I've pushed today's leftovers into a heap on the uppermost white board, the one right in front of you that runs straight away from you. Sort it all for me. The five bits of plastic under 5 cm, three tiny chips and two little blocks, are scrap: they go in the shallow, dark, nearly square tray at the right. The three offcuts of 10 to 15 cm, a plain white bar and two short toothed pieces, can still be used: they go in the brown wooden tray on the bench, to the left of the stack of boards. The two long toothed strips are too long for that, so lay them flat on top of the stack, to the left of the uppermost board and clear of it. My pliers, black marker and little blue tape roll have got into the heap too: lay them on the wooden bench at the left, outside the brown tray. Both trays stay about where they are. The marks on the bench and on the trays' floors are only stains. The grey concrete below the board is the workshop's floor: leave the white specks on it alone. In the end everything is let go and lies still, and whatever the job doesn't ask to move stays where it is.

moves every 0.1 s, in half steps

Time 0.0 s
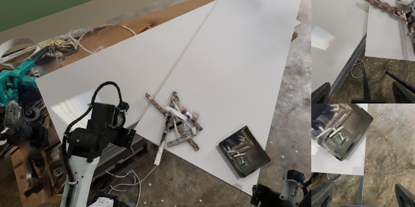C560 R595666258520587545590502457094 L468665314519587545592501460094

L516498505496492499460
L533496511492486496460
L557492520489472493462
L567486521486460490483
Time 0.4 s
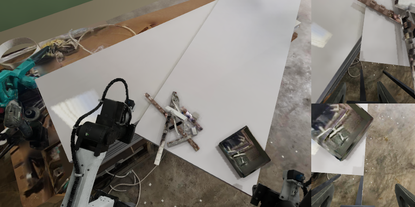C560 R595666258520587545590502457094 L475665316519589542593497464043

L567482519487450485491
L560484517486444483500
L553486515487440479500
L551486515489440478500
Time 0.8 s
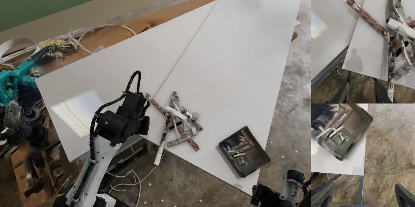C560 R595666258520587545590502457094 L488664321518589541598487485039

L550486514488442476500
L550486514488444474500
L550488514487446473500
L550490514487448473500
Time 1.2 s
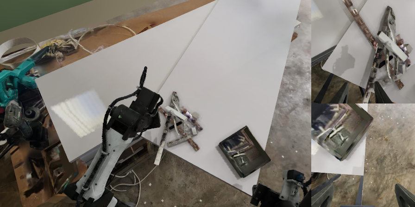C560 R595666258520587545590502457094 L498662324521589541596474509039

L554492512487448473500
L559492513485450473500
L561496512485450471500
L561500514483450472500
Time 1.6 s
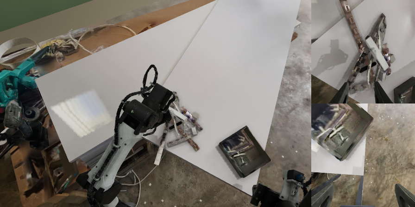C560 R595666258520587545590502457094 L508661328525588541587461531039

L565502519487450473500
L567498525492454473500
L552498519495462478500
L544500520497466482500
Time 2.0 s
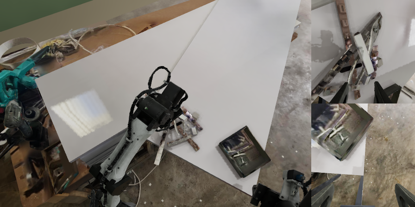C560 R595666258520587545590502457094 L518663330527587540575454549039

L538498520500470485500
L538496522500474485500
L530498516501480489500
L525500513502484493500
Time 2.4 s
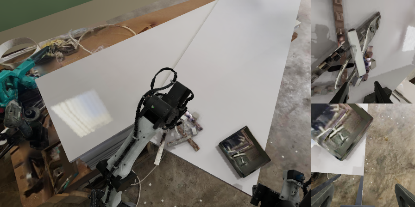C560 R595666258520587545590502457094 L523664332528587541566451557039

L523498512505488494500
L523498514507492496500
L526498515507494496500
L516498512506496498500
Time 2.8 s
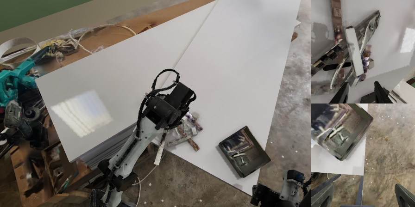C560 R595666258520587545590502457094 L525664333529586542564450559039

L506498506
L501496504504498499500
L501494504
L501492502
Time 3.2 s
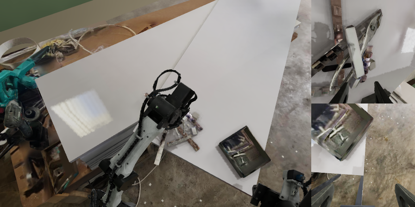C560 R595666258520587545590502457094 L526665333528587541564451559039

L501486502
L501486502
L501486502
L501486502
L501486502
L501486502
L501486502
L501486502
L501486502
L501486502
L501486502
L502500508502494499500
L504514511498492501500
L504534513490486501500
L505556515480482502500
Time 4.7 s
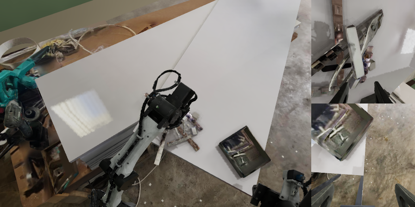C560 R595666258520587545590502457094 L526667333527587540563452562039

L509572520475478501500
L512572517473480502500
L504548511479484500500
L501534510487488498500
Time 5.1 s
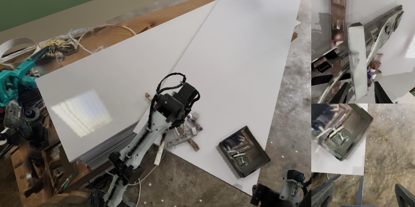C560 R595666258520587545590502457094 L529677336524591533559460570039

L500524506491490499500
L502524508493492498500
L503516510497494497500
L503510510500494494500
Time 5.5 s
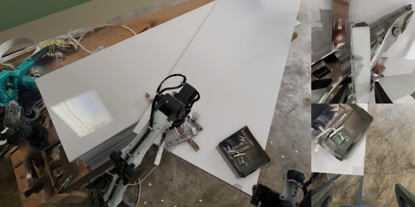C560 R595666258520587545590502457094 L530680337523592531557461572039

L500498506502496493500
L492500500499496498500
L491506497497498503500
L490512495495498504500
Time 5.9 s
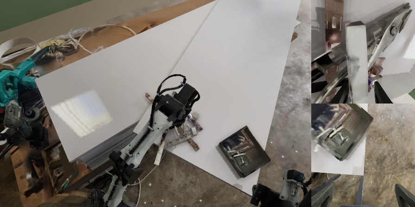C560 R595666258520587545590502457094 L531680337525591532556459572039

L490514495495498504500
L490514495495498506500
L490514495495498506500
L490514495495498506500
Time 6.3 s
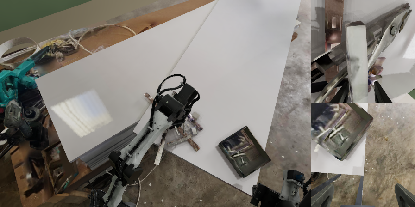C560 R595666258520587545590502457094 L531680337525591533556459572039

L490514495495498506500
L490514495495498506500
L490514495495498506500
L490514495495498506500
L490514495495498506500
L491514497494498506500
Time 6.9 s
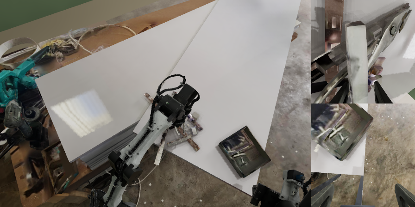C560 R595666258520587545590502457094 L531680337525591533556459572039

L491514497494498506500
L491512497494498506500
L491512497495498504500
L491512499495498504500
L491512497495498504500
L491514497494500506500
L490514495494498506500
L491512497494498506500
L491512499495498504500
L491512499495498504500
L491512497495498506500
L491514497494500506500
L491514497494498506500
L491512497494498506500
L491512497495498504500
L491512499495498504500
L491512497495500506500
L491514497494500506500
L490514495494498506500
L491512497494498506500
L491512499495498504500
L491512499495498504500
L491512497495498506500
L491514497494498506500
L487512493492498507500
L486512494492498509500
L484514495490498509500
L481516493488498510500
L486510494492498507500
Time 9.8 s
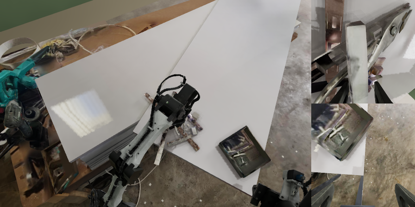C560 R595666258520587545590502457094 L531680337525591532556459572039

L490504495497500503500
L490504495
L491506497
L490506495495498504500
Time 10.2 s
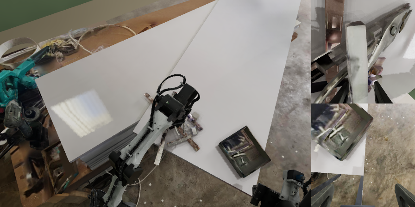C560 R595666258520587545590502457094 L531680337525591532556459572039

L490506495495498504500
L490506495495498504500
L491504497
L491504497
L490504495
L490504495
L491506497
L491504497
L491504497
L491504497
L490504495495500504493
L490504495495500504493
L493504498497500503486
L494502500499498503486
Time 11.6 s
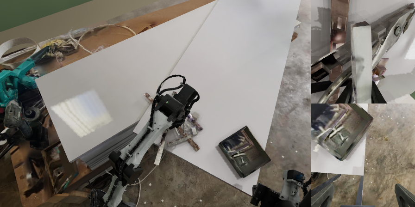C560 R595666258520587545590502457094 L530681337524592531557461573026

L496500501498498501486
L497500503498498501486
L497500503500500500493
L499500503500500500493
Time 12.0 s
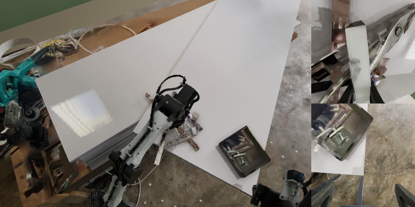C560 R595666258520587545590502457094 L530681336523592531557461573024

L495482504503498497493
L492464502506498494490
L490446503513498489490
L488426502519498486490
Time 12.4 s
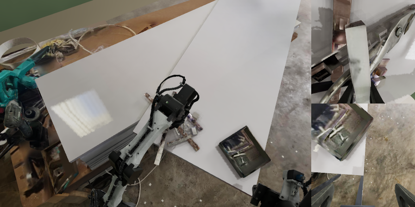C560 R595666258520587545590502457094 L529681336523592531557461573024

L489426499517500488490
L491426499513500489490
L492426500515500489490
L492430502513500489490
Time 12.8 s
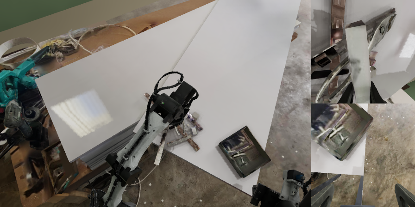C560 R595666258520587545590502457094 L529672336528589536554455571024

L499456503510500493490
L506454506513500489490
L509470508510500491490
L508474506510500493490
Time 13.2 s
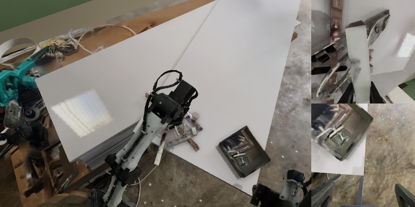C560 R595666258520587545590502457094 L529669336529588537554453570024

L508474506510500493490
L508474506510500493490
L507470508510500491490
L507470508512500490490
L509468508512500490490
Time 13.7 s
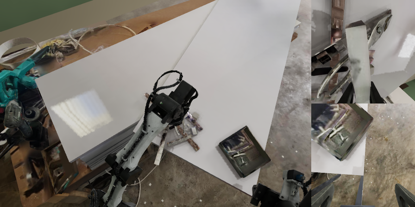C560 R595666258520587545590502457094 L528671336528589536554454571024

L509468508512500490490
L509458508513500489490
L509458508513500489490
L509458508513500489490
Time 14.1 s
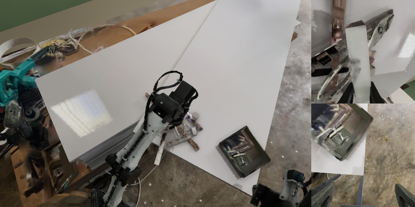C560 R595666258520587545590502457094 L528671336528589536554454571024

L509460508513500489490
L509462508513500489490
L507466508512500490490
L507468508512500490490
L497468505512500490490
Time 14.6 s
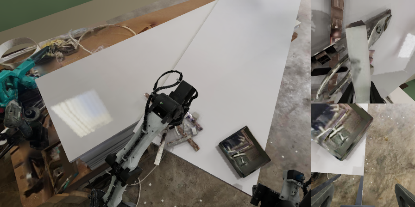C560 R595666258520587545590502457094 L529671336528589537554454570023

L489468504512500490490
L461466497510502491490
L439454498512504490490
L421450495513508489490
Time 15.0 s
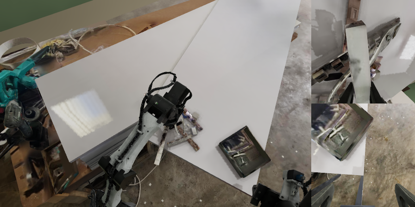C560 R595666258520587545590502457094 L521672335526590535553456573023

L419450494513512489490
L423458489512516490490
L456464493512516490490
L456470493510518493490
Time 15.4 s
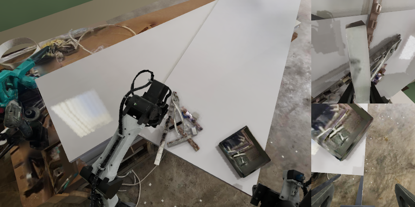C560 R595666258520587545590502457094 L507670334527590535553456572023

L449474491508520493490
L431476488507522496490
L439472488509518495490
L442470481509522495490
